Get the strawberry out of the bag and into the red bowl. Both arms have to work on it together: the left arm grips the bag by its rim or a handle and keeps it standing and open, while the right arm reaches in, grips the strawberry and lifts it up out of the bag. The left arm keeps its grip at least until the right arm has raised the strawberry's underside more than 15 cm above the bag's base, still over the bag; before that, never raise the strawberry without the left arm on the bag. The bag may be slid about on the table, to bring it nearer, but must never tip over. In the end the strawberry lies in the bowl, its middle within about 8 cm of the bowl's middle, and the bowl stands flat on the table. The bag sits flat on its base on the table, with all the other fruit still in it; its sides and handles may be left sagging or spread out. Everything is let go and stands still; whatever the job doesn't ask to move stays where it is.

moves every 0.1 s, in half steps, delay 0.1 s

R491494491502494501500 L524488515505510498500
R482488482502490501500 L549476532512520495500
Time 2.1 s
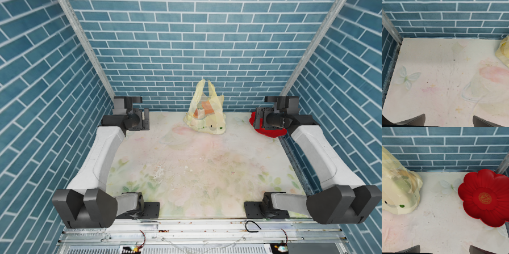C550 R594637370501567574600499499074 L440638367497568573600501503074

R479488480502488501500 L553474536513522496500
R472490475502484501500 L569472544517530493500
R471496469497480501500 L577478548515536492500
R473502470496482500500 L569488544510532494500
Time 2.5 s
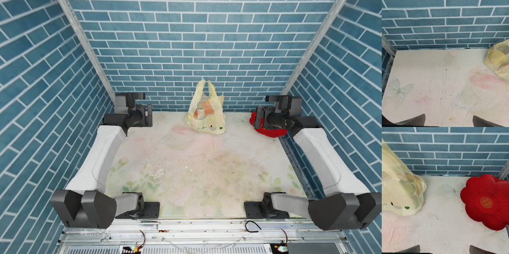C550 R592633368498563578600499503074 L446632371505561579600499494074

R471506465493480501494 L575484547513536493500
R468508461491478500494 L580480550514538494500
R473512461491480500500 L574484544512534495500
R472512459491480500500 L579480547514536494500
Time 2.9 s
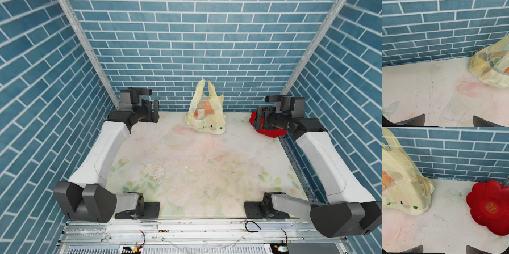C550 R589629366492560580599499511066 L456628378518555582598497480074

R470512458491480500500 L581480548514536494500
R473516460488482501500 L573484542512534495500
R472518459487480500500 L578482544514536494500
R473518457487480500500 L583480545514538494500
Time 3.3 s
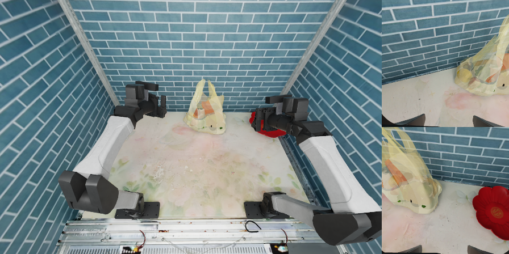C550 R585626363486558580598499518068 L465624384531547582594497466074

R473518460487480498500 L576484541513534496500
R472510459489480499494 L579484543514536494500
R470508458491480500494 L584482543514538494500
R473508461491482500500 L575486538513534496500
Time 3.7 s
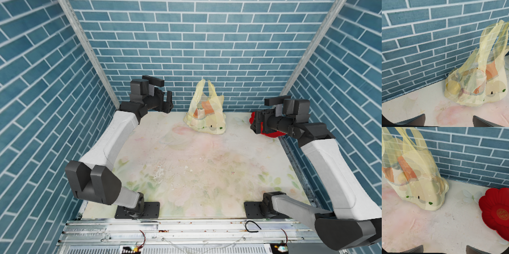C550 R582625359480558579597499525061 L474619390544539581588497453074

R473506461491480500500 L582488542513536496500
R473504460492480498500 L586492544512536495500
R474506462492482498500 L579494543512534495500
R482508469492486498500 L583500545510532494500
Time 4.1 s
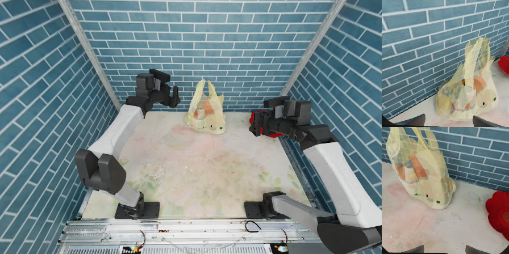C550 R578624355473557578594499533062 L484614397556531576581499441074

R491512478489490499500 L584506543508532493500
R496516482489494499500 L585506545508530493500
R497518485489494499500 L567512532505524496500
R497520485487496498500 L556516526502520496500
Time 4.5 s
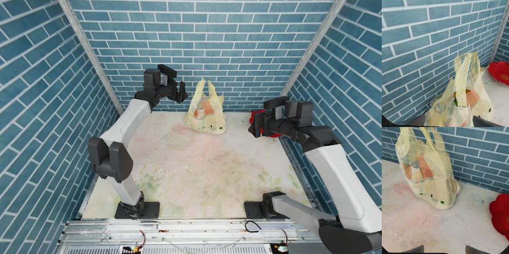C550 R576622354471556577593499536062 L494612404566525571573500432074

R498520486487496498500 L551514524502518496500
R498520486489496499500 L552514526502518496500
R500518487489496499500 L550520521499516497500
R497518487489496499500 L545526516496516498500
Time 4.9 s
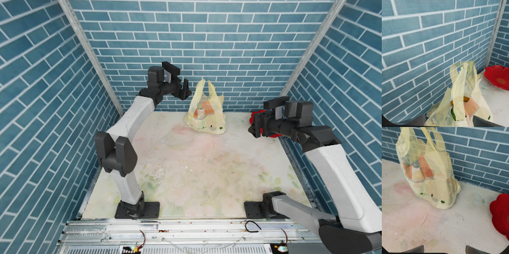C550 R576623354470556577593500536062 L499610408570521568569501428074

R497518487490496497500 L540528514496514498500
R497518487490496497500 L537528515496512498500
R499520488490498497500 L536528514496512498500
R500520487490498497500 L538528513496512500500
